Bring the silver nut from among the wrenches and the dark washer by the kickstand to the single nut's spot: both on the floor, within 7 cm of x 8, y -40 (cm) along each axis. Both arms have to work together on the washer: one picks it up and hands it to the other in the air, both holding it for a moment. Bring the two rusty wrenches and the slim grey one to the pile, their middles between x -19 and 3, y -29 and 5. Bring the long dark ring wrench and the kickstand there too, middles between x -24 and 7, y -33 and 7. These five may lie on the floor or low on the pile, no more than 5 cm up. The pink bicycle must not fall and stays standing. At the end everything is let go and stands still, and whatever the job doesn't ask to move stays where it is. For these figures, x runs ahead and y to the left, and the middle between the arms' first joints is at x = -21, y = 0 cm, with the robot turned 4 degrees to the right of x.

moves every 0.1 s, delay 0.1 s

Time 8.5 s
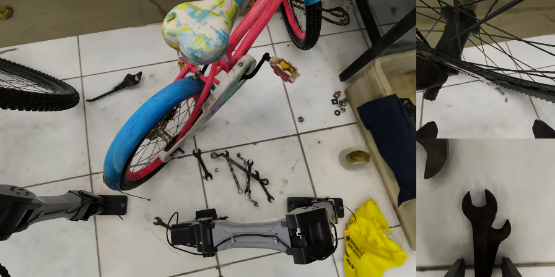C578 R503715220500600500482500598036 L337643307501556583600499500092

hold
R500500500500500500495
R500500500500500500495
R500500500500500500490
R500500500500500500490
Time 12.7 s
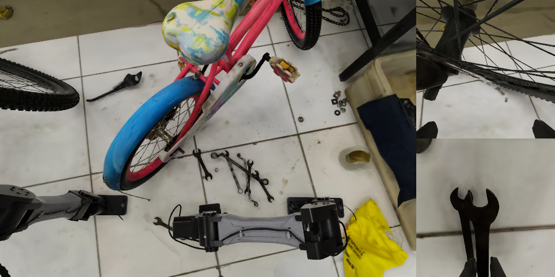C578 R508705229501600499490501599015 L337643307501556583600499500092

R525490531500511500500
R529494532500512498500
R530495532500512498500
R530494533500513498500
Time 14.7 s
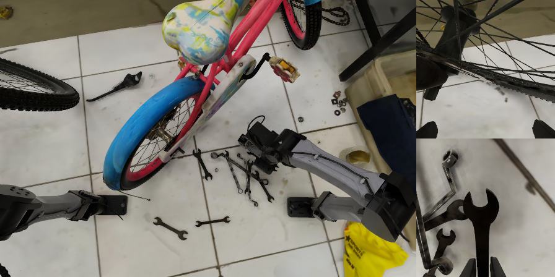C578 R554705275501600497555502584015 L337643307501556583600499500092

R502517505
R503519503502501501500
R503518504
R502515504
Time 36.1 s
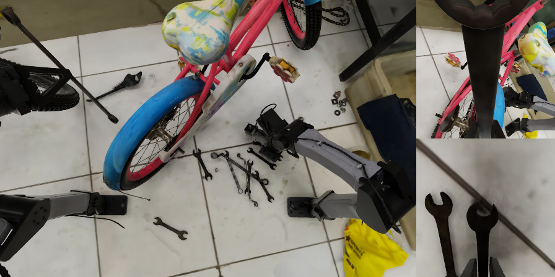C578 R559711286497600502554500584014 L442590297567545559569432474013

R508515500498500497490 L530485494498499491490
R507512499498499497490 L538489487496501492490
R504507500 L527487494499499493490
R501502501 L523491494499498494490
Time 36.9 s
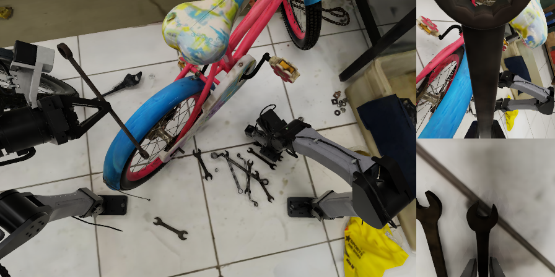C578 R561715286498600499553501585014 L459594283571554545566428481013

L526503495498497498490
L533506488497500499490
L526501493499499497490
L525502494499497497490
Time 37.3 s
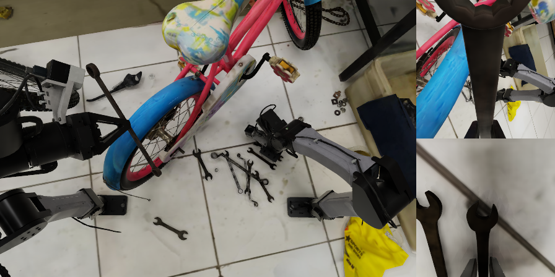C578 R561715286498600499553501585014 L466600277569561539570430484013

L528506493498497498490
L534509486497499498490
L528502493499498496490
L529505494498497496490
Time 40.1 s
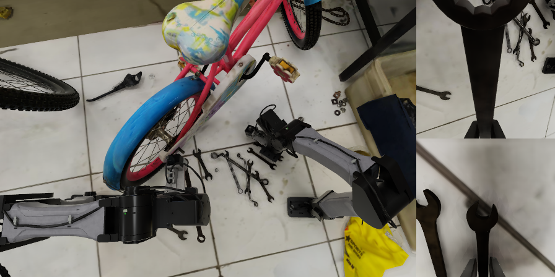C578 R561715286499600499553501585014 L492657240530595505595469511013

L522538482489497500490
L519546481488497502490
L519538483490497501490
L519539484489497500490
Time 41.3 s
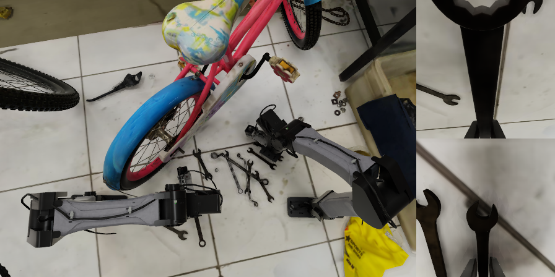C578 R561715286499600499553501585014 L491692233511598483597494525013

L505539493489495501490
L501542494489495502490
L503534494491496502490
L506529493492497500490
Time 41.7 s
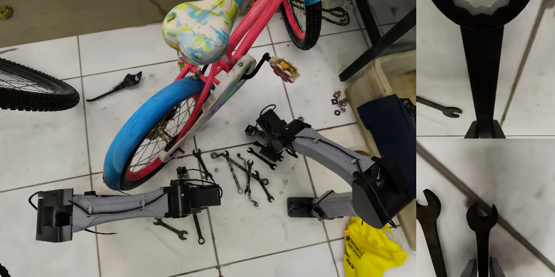C578 R561715286499600499553501585014 L489701233507597477596500529013

L508525493494497498490
L506526494494497499490
L504526494495497500490
L505523495495498499490
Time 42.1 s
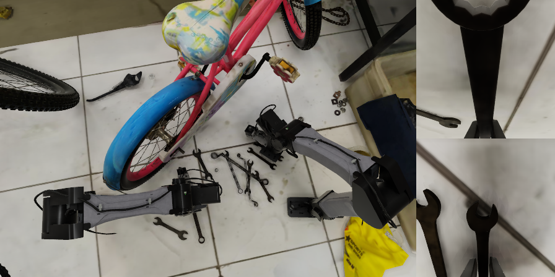C578 R561715286499600499553501585014 L490706233507597475596500529013

L505520494495498499490
L505519494495498499490
L504519494496498499490
L503520494496498500490
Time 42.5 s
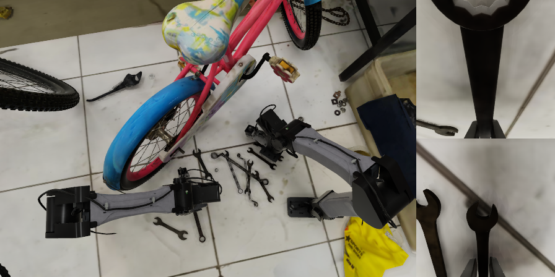C578 R561715286499600499553501585014 L490708232508596475596500530013

L503519494496498500490
L503517494496498500490
L503514494496498500490
L502512494496498500490
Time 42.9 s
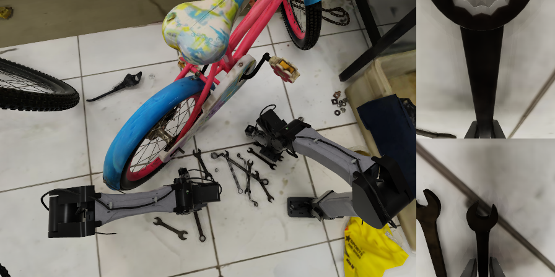C578 R561715286499600499553501585014 L490711232508596474595500530013

L502511494496498500490
L502511494496498500490
L501511494496498501490
L501510495496499501490
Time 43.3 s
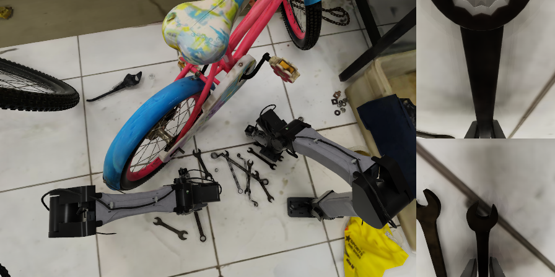C578 R561715286499600499553501585014 L490712232508596474595500530013

L501506496
L500503499
L499502501
L499501501
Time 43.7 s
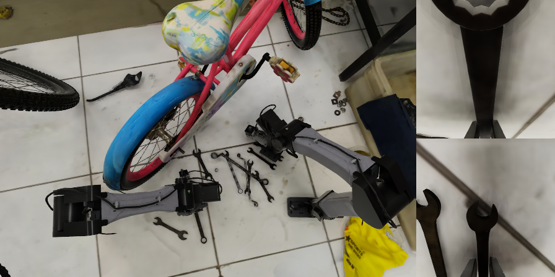C578 R561715286499600499553501585014 L491713231509595470595501531013

L499501501
L499501501
L499501501
L499501501
L499501501
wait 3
R500500500500500500521 L499500501501500500540
R500499500500500500520 L499499501501500500540
R500499500500500500517 L500485501501500500540
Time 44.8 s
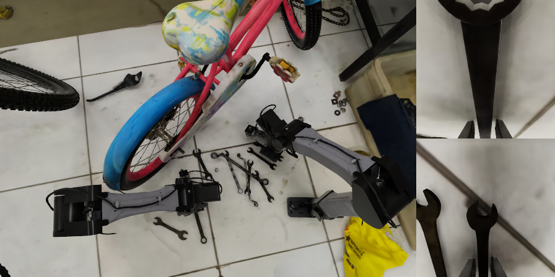C578 R561715286499600499553501585024 L491714231508595470595501531035

L500471501502501500540
L503457500505503498536
L508445500509505495518
L507445500510505493500
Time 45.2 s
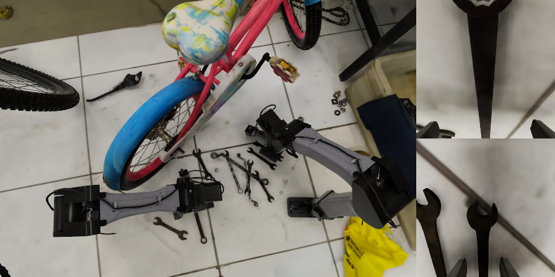C578 R561715286499600499553501585033 L491710231507596471595503531089

L506442499512507492500
L504442500514509492500
L504442502515509492500
L503440505516510491500
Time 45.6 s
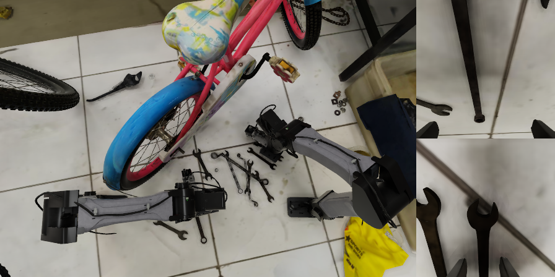C578 R561715286499600499553501585033 L495695231512597481596493525090

L501439508516510491500
L500438510517511490500
R499493501 L498438513517511490500
R498486501 L497437514517511490500
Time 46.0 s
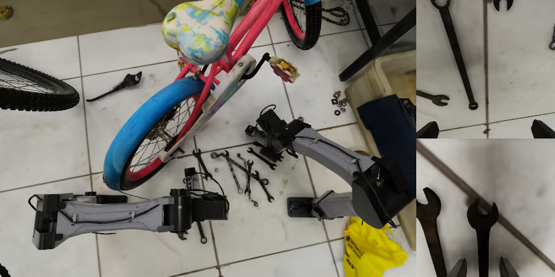C578 R561715285500600499553501585033 L497682233519598493597483516090

R497480501 L496437516517510490500
R496480504 L495450512514509492500
R490478502503500502500 L493450513514509492500
R485476498503500503500 L492448515515509491500
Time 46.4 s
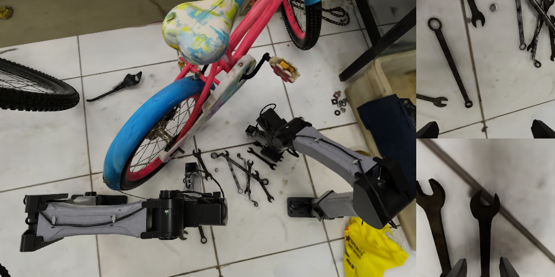C578 R562712285501600496553502585033 L498671238524597503597476508090

R480473496503500503500 L494440518516509489500
R482477498503500503500 L494447515513508490500
R478481494503500503500 L493446518514507490500
R475484490502500502500 L491446520515508490500
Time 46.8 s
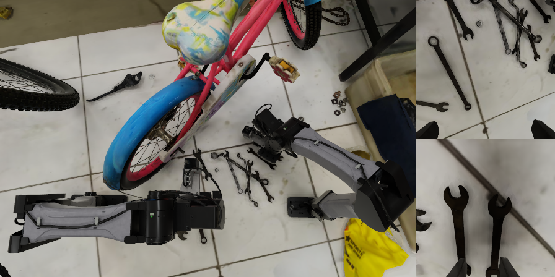C578 R558708283501600497552502586033 L498661241530595510595470499090

R468484486502500502500 L491441523516508489500
R474486491502501503500 L491449520514506490500
R475490490502502502500 L490447521514506490500
R474493487 L489445521515507490500
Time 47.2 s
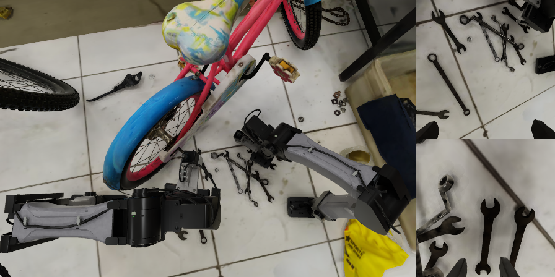C578 R550705279500600499549501587033 L498651245536592517593465490090

R467492484501501501500 L489438525517507489500
R473494489 L489449521515506490500
R475495489 L487450521515506491500
R475496487500502501500 L486450522516506491500
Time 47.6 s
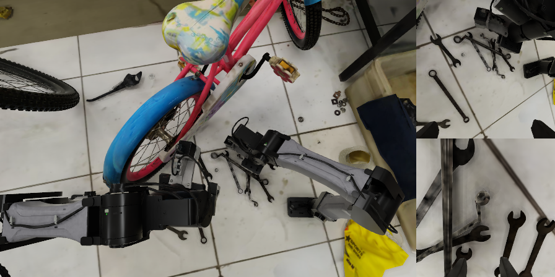C578 R542703275500600499548501588033 L497640251542587524590461481090

R469495483 L487440525517507489500
R474496487 L488449520515505490500
R475497487501502501500 L486451520515505491500
R474498485501502501500 L485453521516506492500
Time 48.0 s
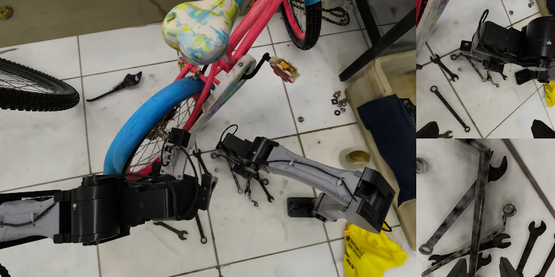C578 R536703270500600500546501589033 L496630257550582530586457473090

R468498481 L484445525518506490500
R474498485 L487453520515505491500
R475498486501501501500 L486455521516505492500
R475498485 L484456523517505493500
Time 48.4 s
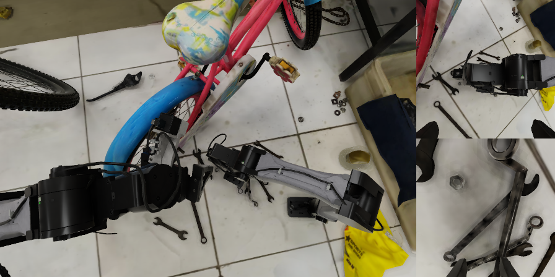C578 R528703265500600500545500589033 L493619264556574536582456464090

R469498481 L482451528518505492500
R475499485 L486458521515505493500
R476499485501501501500 L485463522514506495500
R475499484 L485470525514507498500
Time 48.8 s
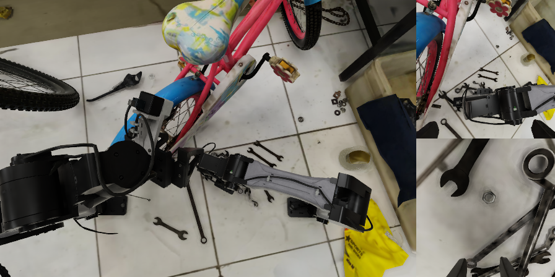C578 R521703260499600500544500590033 L489610272560567544580456458090

R470499480502501502500 L482469531515507498500
R476499483 L487473519512507497500
R477499484 L487477518511508498500
R474498485502502502500 L486481521510508499500
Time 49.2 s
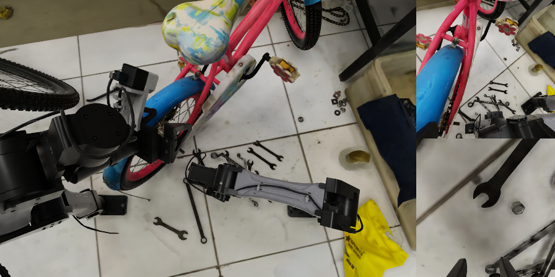C578 R514703254499600500543500590033 L484606283558564550581462454090

R468499482503501502500 L481481530510508499500
R476500484 L487481521509507498500
R477500483 L490484518508509498500
R477499484502502501500 L489489518508509500500
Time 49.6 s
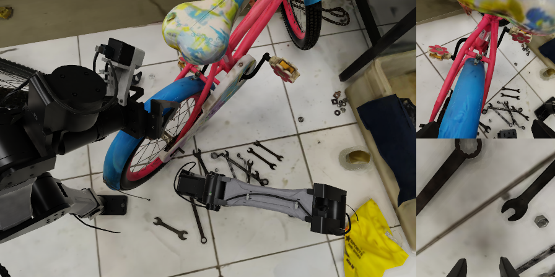C578 R506702249497600501542500591033 L477606294556564553582467453090

R471499481503502502500 L484492526507508501500
R478499484502501502500 L489492520507507500500
R478500483502501502500 L493496519506508501500
R477500483502501502500 L492499519506509501500
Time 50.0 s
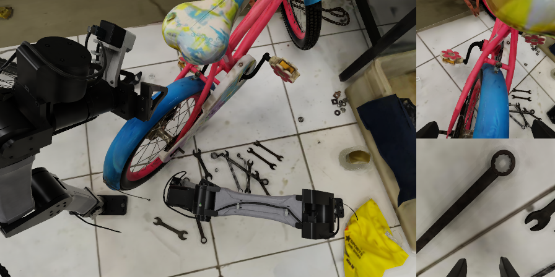C578 R499702243496600502541500591033 L471608303553566553583473451090

R471500479503501503500 L488502526506509502500
R477501482503501502500 L491499522506507501500
R479502482503501502500 L495496521508509500500
R478502482503502502500 L496500522508509501500
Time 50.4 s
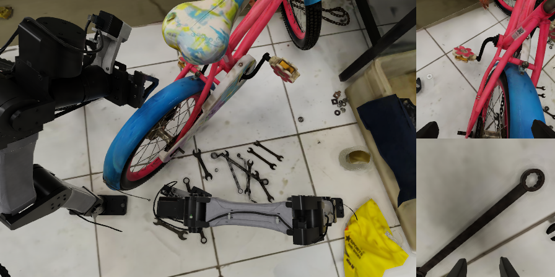C578 R492702237493600503540500592033 L464613311549571551584477452090

R472502480503502503500 L493506528507509503500
R478502482502501503500 L495498524508507501500
R479503481502501503500 L497500524508508501500
R479503481503501503500 L497505524508509502500
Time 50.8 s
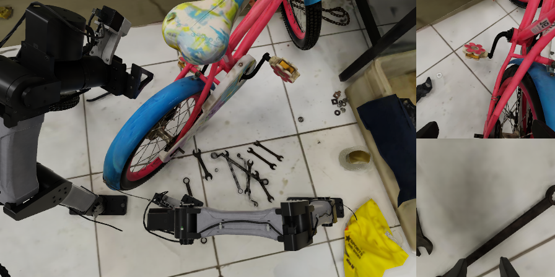C578 R486702232491599504540500592033 L460620318545575548584482450090

R471503478503501504500 L492510528507509503500
R478503481503501503500 L496504523508508501500
R482504482502501503500 L498504524508509501500
R483505484502502503500 L499508524507509502500
